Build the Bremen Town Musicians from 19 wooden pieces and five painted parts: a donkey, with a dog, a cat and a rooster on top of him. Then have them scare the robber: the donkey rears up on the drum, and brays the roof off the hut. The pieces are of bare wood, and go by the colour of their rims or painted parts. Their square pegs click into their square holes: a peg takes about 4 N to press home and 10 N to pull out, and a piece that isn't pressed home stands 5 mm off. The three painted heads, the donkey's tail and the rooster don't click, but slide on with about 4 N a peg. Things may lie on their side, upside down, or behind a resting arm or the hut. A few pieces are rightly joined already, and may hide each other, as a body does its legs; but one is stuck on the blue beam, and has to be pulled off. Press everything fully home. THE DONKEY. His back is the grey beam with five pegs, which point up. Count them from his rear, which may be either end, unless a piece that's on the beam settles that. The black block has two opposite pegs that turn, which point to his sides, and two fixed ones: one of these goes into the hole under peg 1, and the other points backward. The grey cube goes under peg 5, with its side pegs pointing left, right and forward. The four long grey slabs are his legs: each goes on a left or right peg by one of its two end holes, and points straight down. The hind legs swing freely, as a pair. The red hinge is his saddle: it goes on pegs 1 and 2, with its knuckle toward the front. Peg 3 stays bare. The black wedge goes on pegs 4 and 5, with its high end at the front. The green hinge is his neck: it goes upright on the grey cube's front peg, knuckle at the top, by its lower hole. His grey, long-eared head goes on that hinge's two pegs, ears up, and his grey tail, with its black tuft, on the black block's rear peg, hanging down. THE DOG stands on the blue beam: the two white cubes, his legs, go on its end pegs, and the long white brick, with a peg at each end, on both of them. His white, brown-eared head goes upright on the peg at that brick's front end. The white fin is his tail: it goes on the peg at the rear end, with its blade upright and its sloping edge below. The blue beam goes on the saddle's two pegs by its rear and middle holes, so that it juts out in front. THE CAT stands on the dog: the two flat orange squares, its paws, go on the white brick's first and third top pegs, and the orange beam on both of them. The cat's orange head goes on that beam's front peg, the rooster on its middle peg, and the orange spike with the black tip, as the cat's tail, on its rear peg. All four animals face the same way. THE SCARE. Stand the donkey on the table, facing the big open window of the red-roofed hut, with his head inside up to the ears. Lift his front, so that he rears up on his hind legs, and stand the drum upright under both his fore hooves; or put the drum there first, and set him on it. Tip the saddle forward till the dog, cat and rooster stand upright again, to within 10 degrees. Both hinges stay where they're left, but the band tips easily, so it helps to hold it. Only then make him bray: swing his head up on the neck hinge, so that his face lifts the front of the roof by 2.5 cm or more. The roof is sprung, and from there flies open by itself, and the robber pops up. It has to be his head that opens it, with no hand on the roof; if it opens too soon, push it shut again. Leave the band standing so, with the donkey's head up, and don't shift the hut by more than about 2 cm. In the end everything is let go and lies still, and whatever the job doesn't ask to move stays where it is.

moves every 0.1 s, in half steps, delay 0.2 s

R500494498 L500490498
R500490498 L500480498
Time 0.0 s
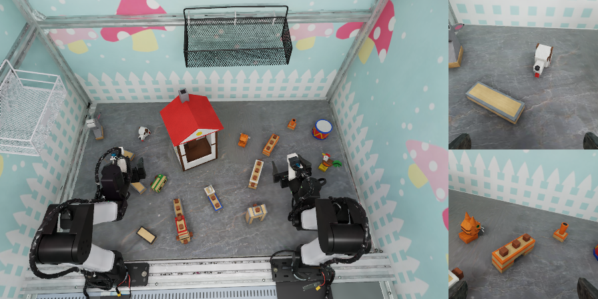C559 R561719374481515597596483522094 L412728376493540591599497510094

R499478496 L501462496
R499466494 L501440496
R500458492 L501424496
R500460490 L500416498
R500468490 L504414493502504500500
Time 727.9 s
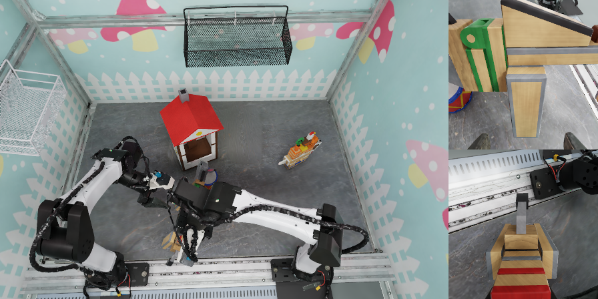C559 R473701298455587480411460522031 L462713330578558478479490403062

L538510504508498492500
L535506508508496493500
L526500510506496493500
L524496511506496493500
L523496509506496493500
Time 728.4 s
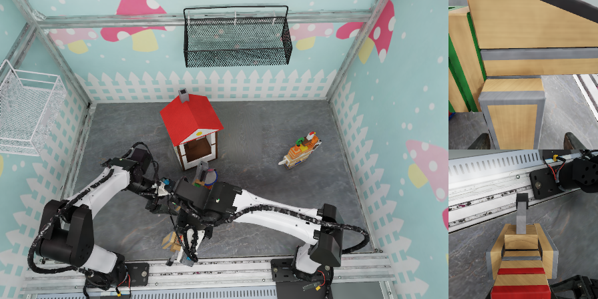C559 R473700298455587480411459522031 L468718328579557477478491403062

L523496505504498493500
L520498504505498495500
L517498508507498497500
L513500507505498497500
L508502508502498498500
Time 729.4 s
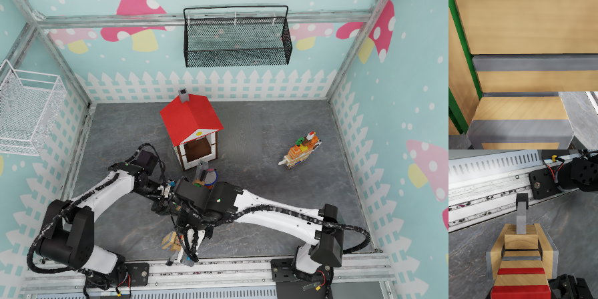C559 R474700298455587481412459522031 L471720328579557478479491403062

L505498505
L505498505
L503498505
L503498505
L501498504
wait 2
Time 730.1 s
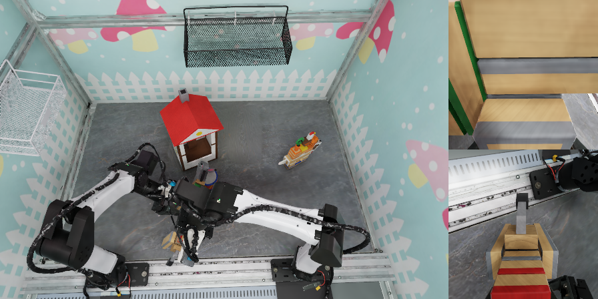C559 R474700298455587480411459522031 L472720328579557478480491402062

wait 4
L504494501
L506492501
L506492501
L506492501
L503494503
L502494502
L502494502
L500494502
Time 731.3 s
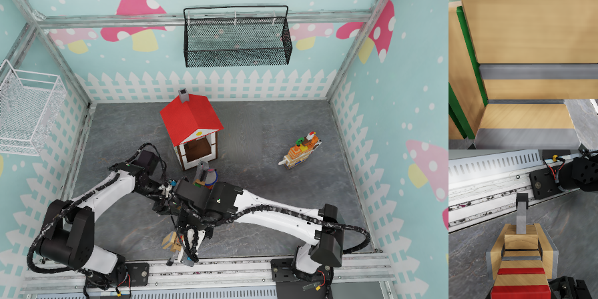C559 R474700298455587480411459522031 L472720328579557478480490403062

L500494502
L502494502
L502494502
L502494502
L500494502
L500494502
L502494502
L502494502
L500494502
L500494502
L502494502
L502494502
L502494502
L502494502
L500494502
L500494502
L500494502
L502494502
L502494502
L500494502
L500494502
L500494502
L502494502
L500494502502500498460
L500496502502500498460
L502496502502500498460
L502494500500500498471
L500496500500500498471
L500496500500500498471
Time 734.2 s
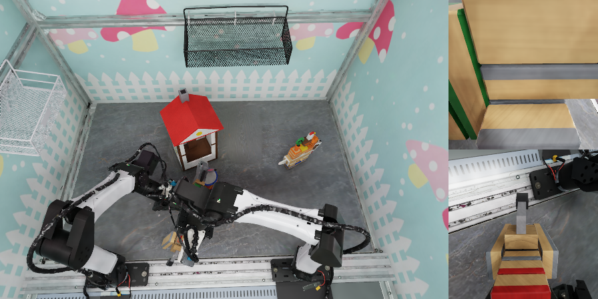C559 R474700298455587480411459522031 L472720328579557478480491402030

L502496500
L502496500
L500496500
L500496500
L502496500
L502496500
L502496500
L500496500
L500496500
L500496500
L502496500
L502496500
L502496500
L500496500
L500496500
L502496500
L502496500
L502496500
L502496500
L502496500
L502496500
L500496500
L502496500
L502496500
L502496500
R487488505503500507490 L500496500
R476478509505500513490 L500496500
R476478509505500513490 L502496500
R476478509503500513490 L502496500
R476478509503500513517 L502496500
R476478509503500513517 L502496500
R476478507503500513515 L502496500
R487486503503500507500 L502496500
R489488502503498507500 L502496500
R489488502501498506500 L502496500
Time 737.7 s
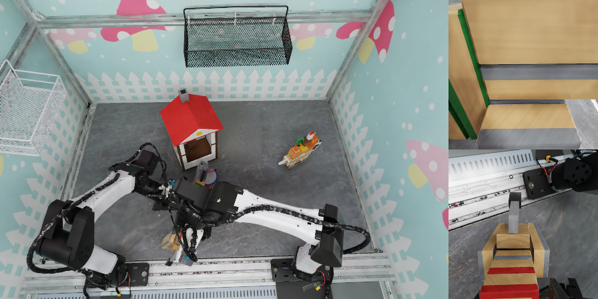C559 R472699299452586481413456521046 L472720328579557478480491402030

R495480505 L502496500
R499472506 L500496500
R510452510 L500496500
R521436515501500504500 L502496500
R533422519 L502496500
R539412519
R535434510501498504500
R529460500498498502500
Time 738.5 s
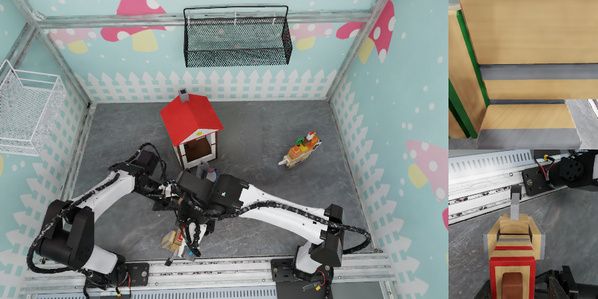C559 R475691301452586482413456521047 L472720328580556478480489403030

R534498485492496490500
R535522481488496481500
R532526483488498479500
R528522486489498483500
R521520488489500485500
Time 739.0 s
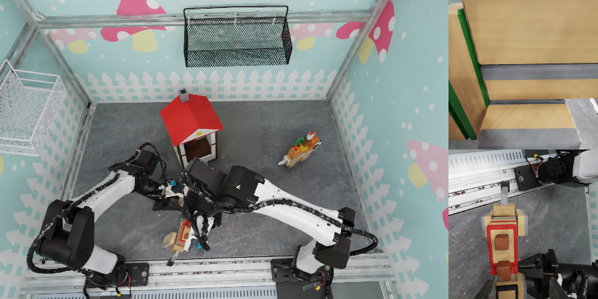C559 R479683303449585484414452520047 L472720328579557478480491403030

R517518489490500488500
R515516489490500488500
R515516489492498488500
R515516489492498488500
R514516491492498490500
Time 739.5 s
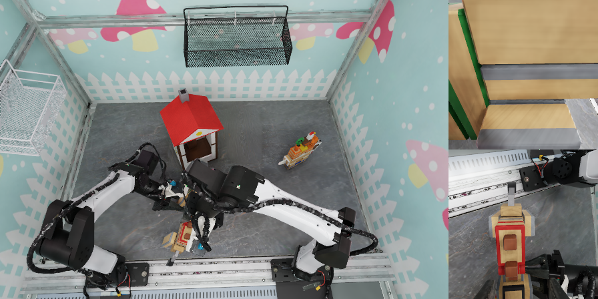C559 R480683303450585484414454520047 L472720328579557478480491403030

R512514490492500490500
R512516490492500490500
R512516490492500490500
R512516490492500490500
R512516490492500490500
R512516490492500490500
R512516490492500490500
R512514490492500490500
R512514490492500490500
R510514494493500492500
R505512495493500492500
R505512495495500495500
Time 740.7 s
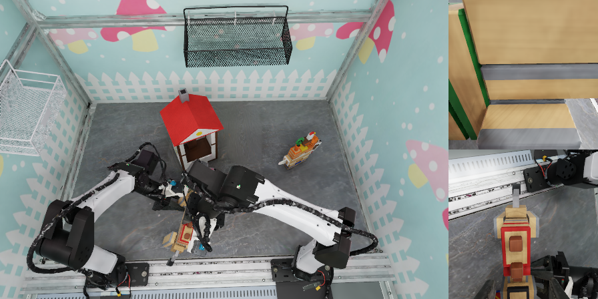C559 R481684302452586483413456521047 L472720328579557478480491402030

R505510495495500495500
R503510495495500495500
R503510495495500495500
R505510497495500495500
R503510497495500495500
R503510497495500495500
R505510497495500495500
R514508511497504493500
R523506526502508492500
R541500548508514492500 L502500498
R554496561514518493500 L504500499
R552494552516516493500 L504502499
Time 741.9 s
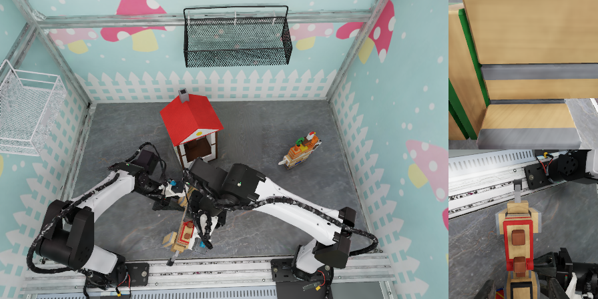C559 R482684304453587484413457523047 L472720328580557478480491402030

R558494552518516492500 L509504496
R564500555519518488500 L513506495
R572506565518522483500 L516506491
R557510549514518485500 L512508492
R560510546514516483500 L512512492498498502490
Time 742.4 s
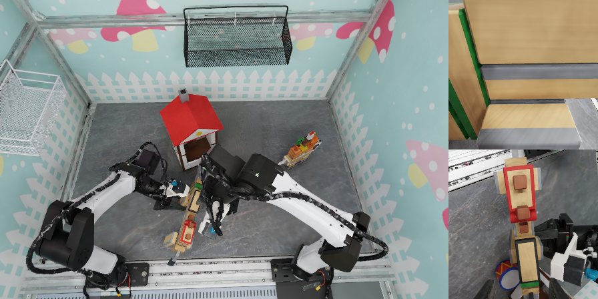C559 R491681316452587498416454530047 L474719328580556479479493402030

R565510547516518481500 L514516491
R578510554517522479500 L517520487
R587508560519526480505 L521520490
R590508557519526478505 L520520492498496502490
R585510551517524477500 L521520496
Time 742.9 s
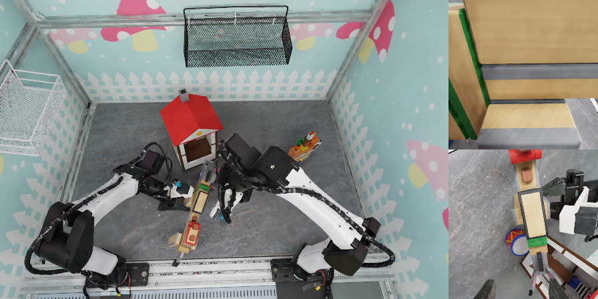C559 R502680327457590513418456537047 L477719328580556479478494403030

R585510549516526475500 L521520498500494500490
R589512550514526472500 L524518501502494500490
R584514545514526474500 L524516503502494500490
R589516542512526472500 L527514506502494498490
R591514541513528470500 L528514510503492497490
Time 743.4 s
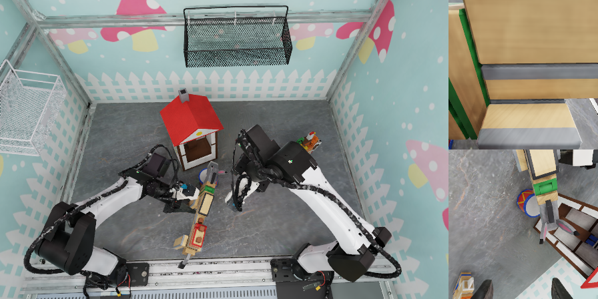C559 R516679338469591529422458547051 L482720327580556479479494402030

R582512536510524472500 L526516512503492497490
R584514537511526470505 L530516515503490497490
R590518536509528467505 L535516518503488495490
R579516530506524471500 L531516517503490495490
R583516533507526469500 L534516522504488493490
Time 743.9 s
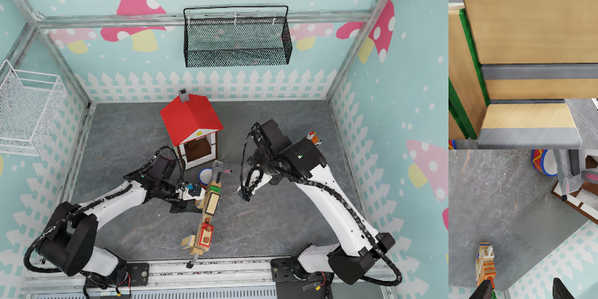C559 R531680346486591540426464557054 L487720327582554482481496402030

R586518535507528467500 L539516529506486491490
R573520530504524470500 L535518528506488493490
R574526537505528466500 L542516534504486491490
R575530543504530464500 L549512539506482489490
R563530538503526468500 L539512535506484489490
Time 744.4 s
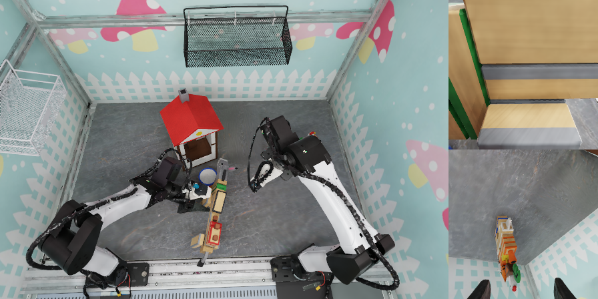C559 R544681351506589545432471567055 L493721329585550486485497401030

R562540546501528466505 L547508539507482485490
R561544550502530464505 L553504548508478481490
R554540543501526469500 L547502545510480484490
R549550546501526467500 L553498546508478481490
R543556548501526466500 L556492551509476475490
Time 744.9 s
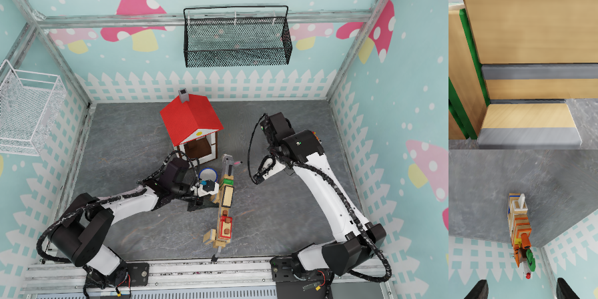C559 R554687359527586543439480577059 L501722333589545492492497400030

R536552543501522467500 L553492548511478478490
R529564545499520467500 L553490548511476476490
R526568542501518467500 L555484549512474472490
R522568540501516467500 L555480549513476470490
R515576536499514469500 L554484545511476470490
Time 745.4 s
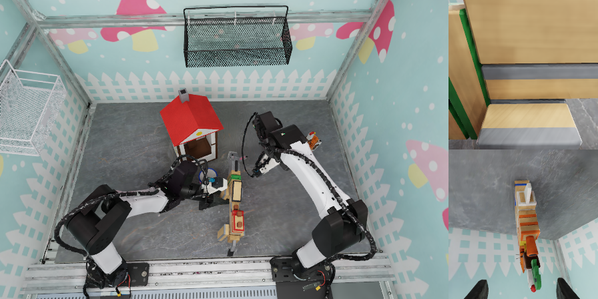C559 R558698368545581538446490584059 L510724338593538499501496400030

R512574531500510471500 L550480542513476470490
R510568527500508473500 L548472541515476468490
R508558520499506475500 L542466540515478468490
R505540513500504480500 L533458538517482471490
R511532506500502482500 L524464538518484473490
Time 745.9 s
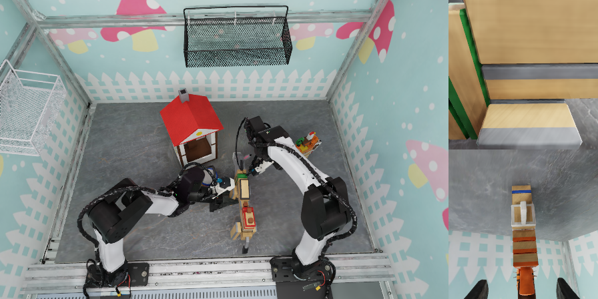C559 R560711374555576534451496587059 L517729339594532504507492401030

R514528501500500484500 L521468535520486476490
R516530501498500483500 L522472531522486476490
R516530500495500485500 L520472529523488478490
R518526500493500484500 L518468529523488478490
R519526498493500486500 L517468526521490478490
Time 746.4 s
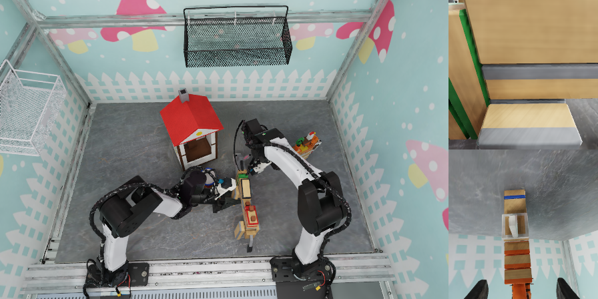C559 R560715376557574536452495588059 L519733341595530507511489401030

R519526498493500486500 L517470524521490480490
R519526498493500486500 L515474524521490480490
R519522496491500486500 L516470522521490480490
R520520494491500486500 L513466523520490482490
R520518492491498486500 L511462525520490482490
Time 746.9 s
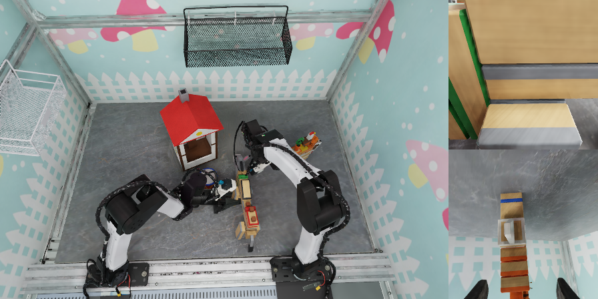C559 R560717377557573537452494587059 L520735341595529508511490401030

R518518492491498486500 L511462525520490482490
R519516490489500485500 L511462525520490482490
R519512490491500486500 L511462525518490483490
R517512489491500486500 L511464525518490483490
R517512489491500486500 L511464525518490483490
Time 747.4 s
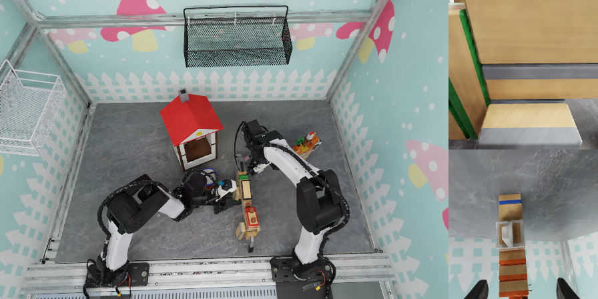C559 R560718378557573537451494587059 L520735341596528508511491401030

R519512490491500486500 L511464525518490483490
R519512490491500486500 L509464524518490483490
R517512489491500486500 L509464524518490483490
R519512490491500486500 L509464524518490483490
R519512490491500486500 L509464524518490483490
R519512490491500486500 L509464524518490483490
R517512489491500486500 L509466523518490483490
R517512489491500486500 L508468518516492485490
R517512489491500486500 L507468514513496487490
R516512491490500488500 L508468510513498488490
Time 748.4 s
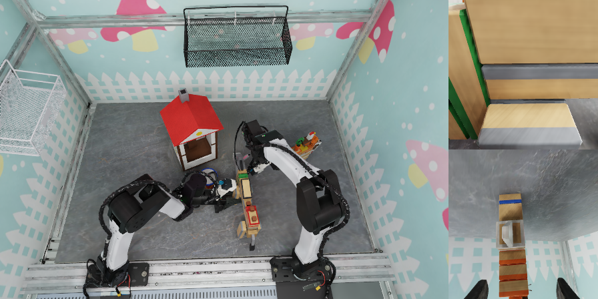C559 R560718378558573537451494587059 L520735343596526512514493401030

R516512491490500488500 L508468508513498488490
R514512491492500488500 L507470508511498488490
R514510491492500488500 L507472506511498488490
R514510491492500488500 L507472506511498488490
R514510491492500488500 L507472506511498488490
R514510491492500488500 L505472505510498490490
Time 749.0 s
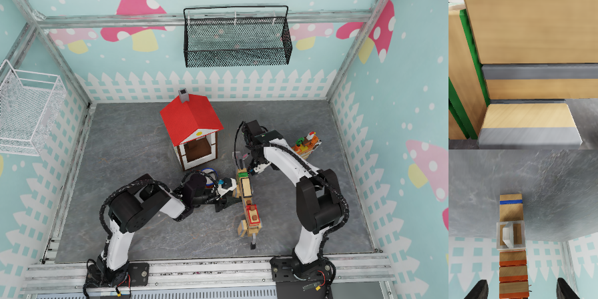C559 R560718378558573537452495587059 L520734344596525513515494401030

R514510491492500488500 L505472505510500490490
R514510491492500488500 L505472505510500490490
R529520498495500487500 L505480505510500490490
R540530503495500485500 L505486505510500490490
R543538509498500491500 L505494505510500490490
R537538518 L505496505510500490490
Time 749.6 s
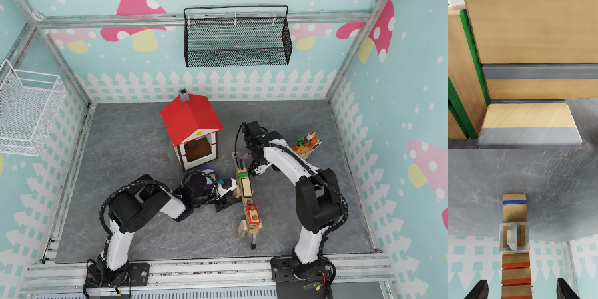C559 R562720377560572535452498587059 L520734344596525513515494401030

R527534524 L507492506513500488490
R521530525 L507488506513500488490
R514520521 L505488503510500490490
R510518519 L503492503510500492490
R509516516 L502494502508500492490
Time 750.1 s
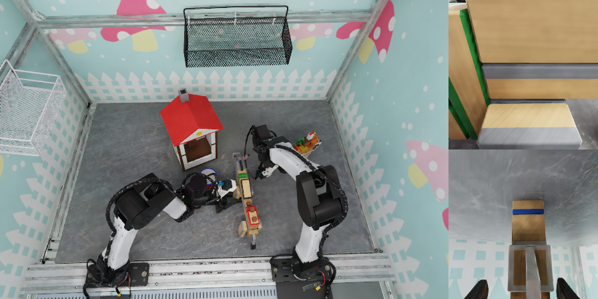C559 R570727378563570533452501588059 L521737344596524513515495401030

R510518512 L502496500508500493490
R507514508 L502496500508500493490
R507514508 L500502500505500495490
R506514510 L500506500505500495490
R507512508 L500510500505500495490
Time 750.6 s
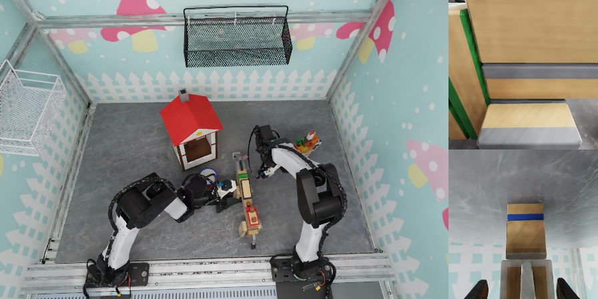C559 R572730380563570534452500588059 L521737344597522514515496401030

R503510505 L498512500
R499506504 L498512498
R498506502 L497512497
R498506502 L497512497
R498506502 L497510497
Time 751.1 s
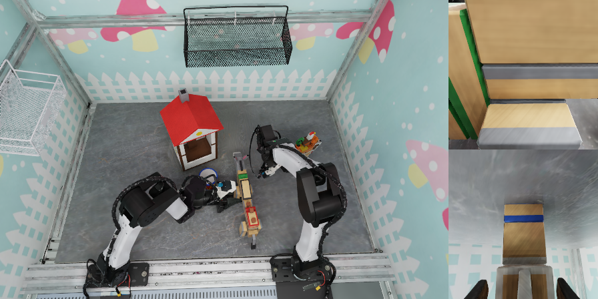C559 R573731381563570535452500588059 L522738345597519514514498401030

R498506502 L497510497
R498506502 L497512497
R498506502 L497510497
R498506502 L497510497
R498506502 L497510497
R498504500 L497510497
L497512497
L497510497
L497510497
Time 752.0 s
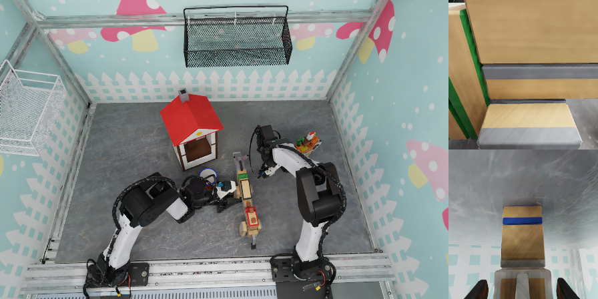C559 R573731381563570535451500587059 L522738345597519514514499401030

L497510497
L497510497
L497510497
L497510497
L497510497
L497510497
L497510497
